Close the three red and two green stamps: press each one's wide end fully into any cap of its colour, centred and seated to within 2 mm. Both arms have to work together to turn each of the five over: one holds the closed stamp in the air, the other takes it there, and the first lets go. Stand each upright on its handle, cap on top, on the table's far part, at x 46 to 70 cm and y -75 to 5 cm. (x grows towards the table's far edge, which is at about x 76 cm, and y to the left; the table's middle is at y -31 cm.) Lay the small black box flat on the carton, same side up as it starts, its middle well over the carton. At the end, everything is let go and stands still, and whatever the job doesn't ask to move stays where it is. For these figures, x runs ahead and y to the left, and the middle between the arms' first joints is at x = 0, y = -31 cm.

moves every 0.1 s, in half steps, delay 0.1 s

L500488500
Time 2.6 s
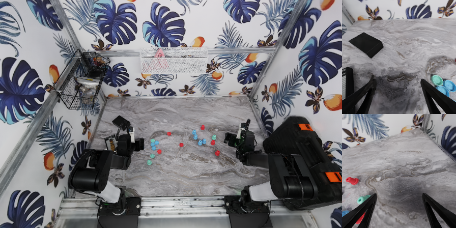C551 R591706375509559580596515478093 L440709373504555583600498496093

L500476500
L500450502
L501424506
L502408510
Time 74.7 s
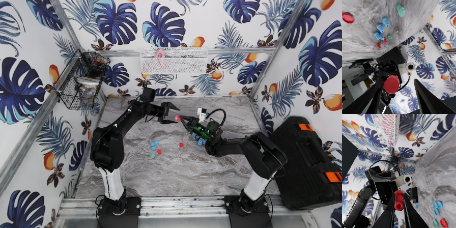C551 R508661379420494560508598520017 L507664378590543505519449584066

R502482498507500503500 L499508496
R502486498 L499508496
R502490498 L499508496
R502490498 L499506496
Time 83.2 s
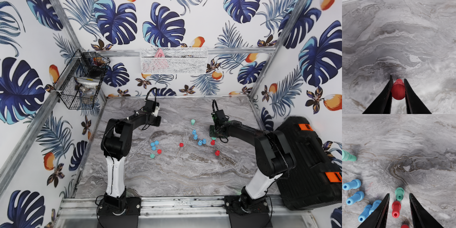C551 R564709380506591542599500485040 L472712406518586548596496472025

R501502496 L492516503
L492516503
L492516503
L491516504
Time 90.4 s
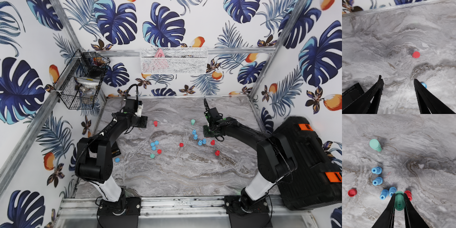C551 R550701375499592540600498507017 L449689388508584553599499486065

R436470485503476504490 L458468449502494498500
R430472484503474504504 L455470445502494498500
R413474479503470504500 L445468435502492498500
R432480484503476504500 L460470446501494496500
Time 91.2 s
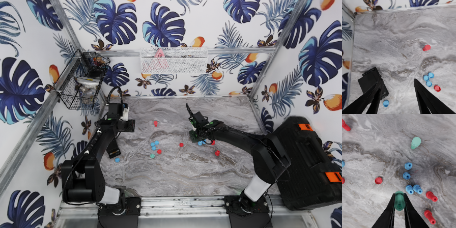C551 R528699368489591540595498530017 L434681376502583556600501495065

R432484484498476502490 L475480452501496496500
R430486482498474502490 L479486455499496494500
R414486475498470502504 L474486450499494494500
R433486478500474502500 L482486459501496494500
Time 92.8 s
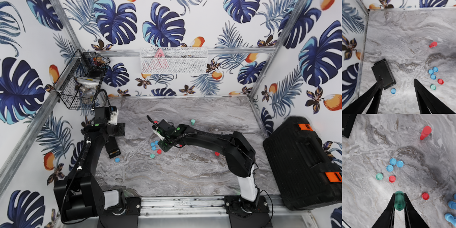C551 R482698354472591531570498571017 L425676368498582557600501502065

R438496473498472498490 L505496483
R438500473498472498490 L503496485
R426502473498472500504 L504498489
R440500472498474500500 L502498489
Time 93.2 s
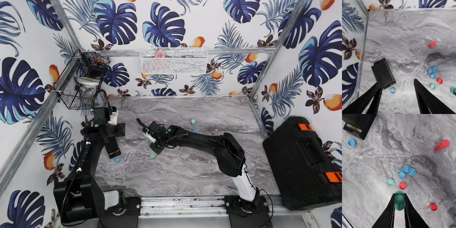C551 R471699351468590528561497579017 L425676367499582557600500502065

R463514478496478499490 L502498489
R484522489496482499490 L502498489
R489528494498484500504 L502498489
R489518496498488502500 L504498489
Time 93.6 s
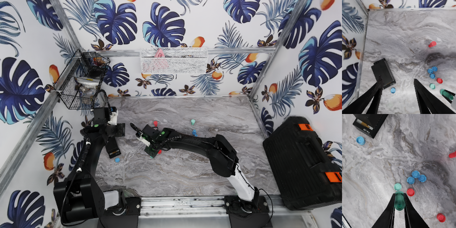C551 R465702348467591525554497584017 L425676367499582557600500502065

R490518500498490502490 L502498491
R490518500499492504490 L502500491
R492520499498494502504 L503500493
R496522499496494503500 L503500493
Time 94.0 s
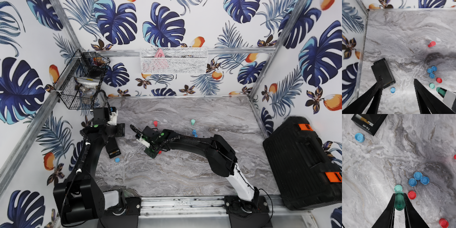C551 R465706347467591524552497585017 L425676366499582557600499502065

R494514499496494503490 L503500493
R494514499498494502490 L503500493
R494516501498496502504 L503500493
R496518501 L503500493
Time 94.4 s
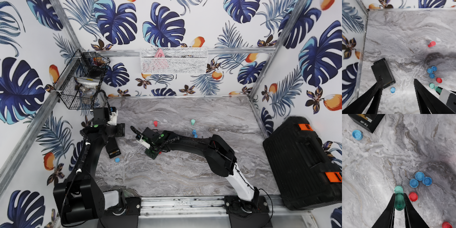C551 R464708347466591524552497585017 L425676366499582557600499502065

R496514499498496502490 L503500493
R496508501 L501500494
R496502501498496502504 L501500496
R496500501
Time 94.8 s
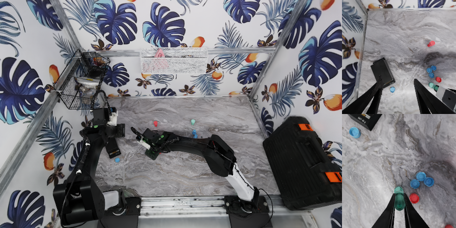C551 R464710347466591524552497586017 L425676366500582557600499501065

R498502500498496502490
R498502500
R496508499
R494510499
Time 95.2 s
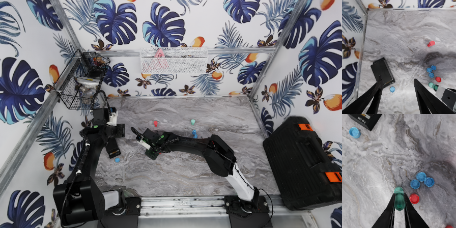C551 R464710347466591524552497586017 L425676365500582557600499501065

R494516499
R496522499
R496526499
R496524499
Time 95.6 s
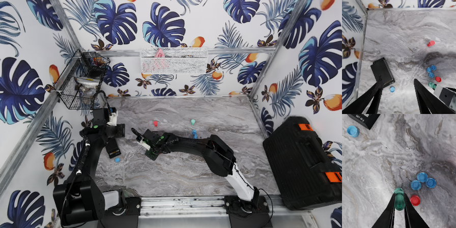C551 R464712347466591524552497586017 L425676365500582557600499501065

R494522499
R494520499
R498522498
R503526495
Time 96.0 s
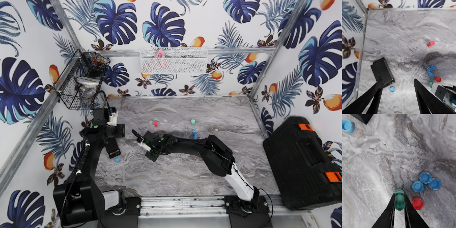C551 R464715347466591524552497586017 L425676365500582557600499501065

R509532492
R511532492
R520542486495496497490
R525550483493496493490
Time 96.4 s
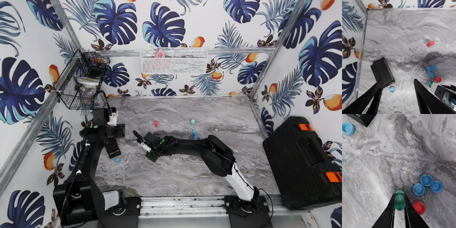C551 R463716348462589526552497585017 L425676365500582557600499501065

R525550483492496491490 L509498502497496494500
R527550483490496488490 L517498503492494487500
R520532486489496486490 L542494508483490477500
R513514492489496486490 L562490517476486468500
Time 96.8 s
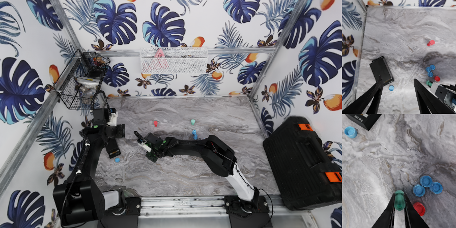C551 R463716348459587528552497585017 L426676365501583555600496504065

R509496492489496486504 L581488522473486462500
R507478495490496488500 L588492516468482457500
R509456494489498498500 L589494510465480456500
R510436498490502510490 L591494510463478456500
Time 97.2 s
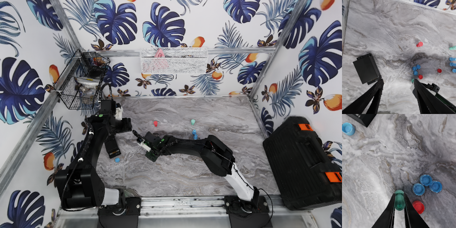C551 R463715348464590525552497586017 L437674369513588546597480511065

R519424503486508525490 L591494508463480456500
R525400505485516539504 L593494507461480456500
R532386520485522552500 L592494505461480456500
R526380532489524561490 L595492507461480456500
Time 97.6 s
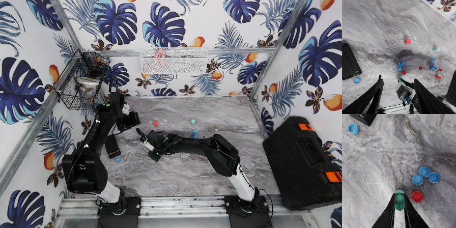C551 R468711346460590521555505583017 L450672371528590534590463523065

R525390536490524565490 L595490507461480456500
R527400534490522565504 L595490509459480457500
R529404533490520565500 L597490509459482457500
R529400535490520565490 L597490509459482455500
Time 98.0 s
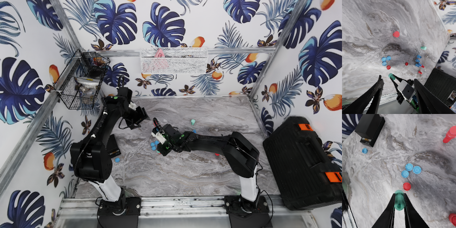C551 R477702351444580522564524573017 L463670374544587523578450538065

R529396535492520567490 L599490506459482455500
R531394535494518568504 L599488508459482455500
R532394533494518568500 L599486510461484454500
R535392534494518568490 L600484512461484454500
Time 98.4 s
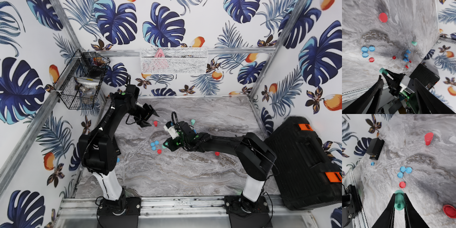C551 R486695355430567526565545561017 L477669376560579513562443554065

R535390534496518568490 L600484514463484456500
R539390534498518565504 L603482516463484456500
R541388533498518565500 L604482511465484454500
R545388532498518565490 L601482510465482454500
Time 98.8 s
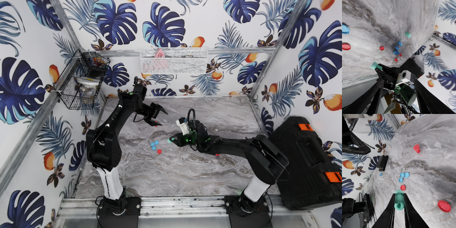C551 R495688361420550533560564548017 L490667377574567507546443568065

R547388532500518565490 L590488504465484454500
R550390529500518565504 L579492500465484456500
R552390527501516563500 L561486501473488462500
R554388527501518563490 L547474501482492469500
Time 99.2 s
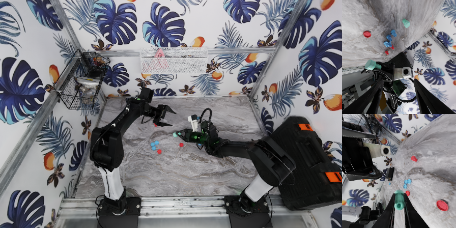C551 R504681366415532542547581535017 L502669376585553504528449581065

R556386528503518562490 L533464504494496479500
R556386526503518562504 L522466500499500484500
R549386532505518560500 L518472497502502489500
R541388533505518558490 L515480493501502494500
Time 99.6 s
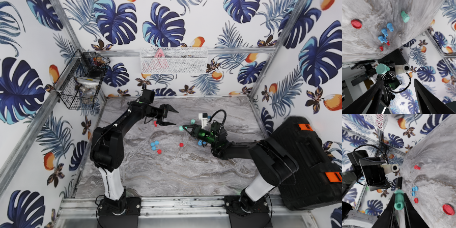C551 R513673371416513552529593524017 L505668378589545505520451585065

R527408526506512544490 L513484492501504496500
R508436521506510533504 L512486490
R489456518505508526500 L512486490
R477464518505508517490 L512486490
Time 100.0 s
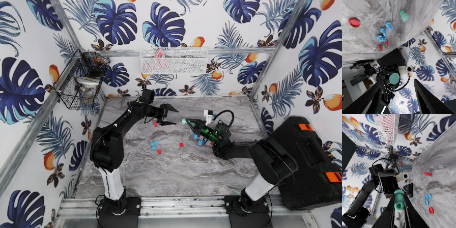C551 R516664375419498558512597521017 L505667378589545505519451585065

R470458516508504513490 L512486490
R474450515512504512504 L512486490
R480456514512504510500 L511488492
R486464511511502506490 L507488495
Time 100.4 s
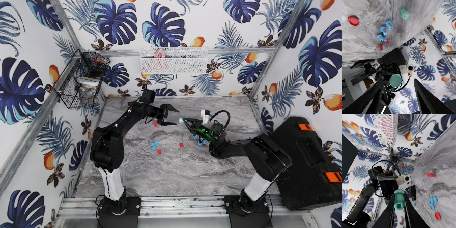C551 R512663377420496560509598519017 L506667377590544504520451585065

R486466511511502506490 L502492500
R486464511511502506504 L500494500
R481466510511502504500 L500494502
R483468509511500504490 L500494502
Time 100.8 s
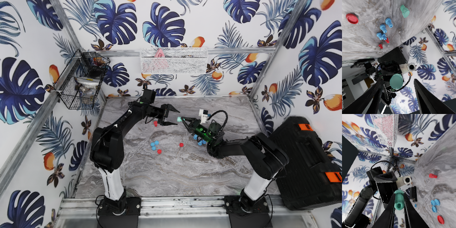C551 R510663377421495560508598519017 L507666376590544503520451585065

R489468508511500504490 L500494502
R495472507509500504504 L500494502
R497472505509500502500 L500494502
R497470505509500504490 L500494502
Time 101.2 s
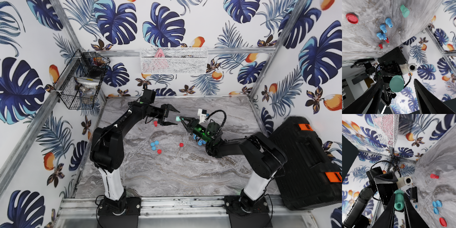C551 R508663378421494561508598520017 L507666376590543503520451585065

R497470505509500504490 L500496502
R497470505509500504504 L500494502
R497470505509500504500 L500496502
R497470505509500504490 L500496502
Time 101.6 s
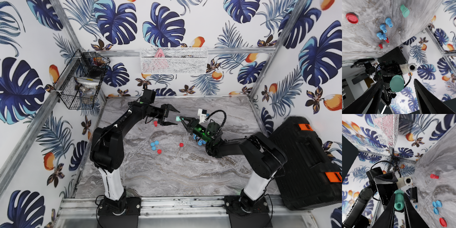C551 R509663378421494561508598519017 L507666376590543503520451585065

R496474503509500502490 L500496502
R498478500509500502504 L500496502
R498478500509500502500 L500496502
R498480502509500502490 L500496502
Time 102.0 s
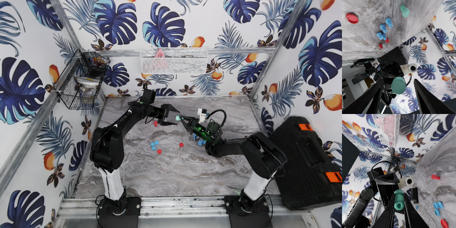C551 R508662378421493561507598520017 L507666376590543503520451585065

R498478502509500502490 L500496502
R498478502509500502504 L500496502
R498478502509500502500
R498478500509500502490
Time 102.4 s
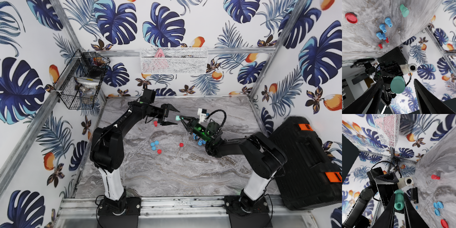C551 R508662378421493561507598520017 L507666377590543504520451585065

R498478502509500502490
R500480500507500503504
R500482500506500501500
R500484500506500501490
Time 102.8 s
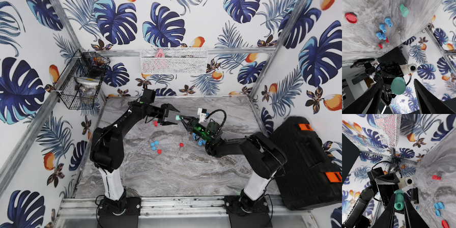C551 R508661378421493561507598521017 L507666377590543504520451585065

R500484500506498501490
R500484500506500501504
R500484500506500501500
R500482500506500501490
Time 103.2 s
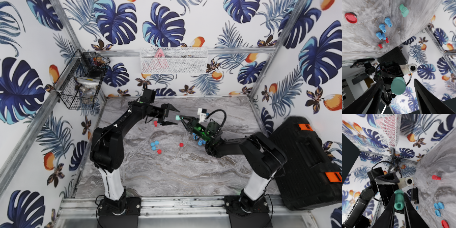C551 R508661378421493561507598521017 L507666377590543504520451585065

R500484500506500501490
R500484500506500501504 L500498502
R500484500506500501500 L501498504
R500484500506500501490 L501498504
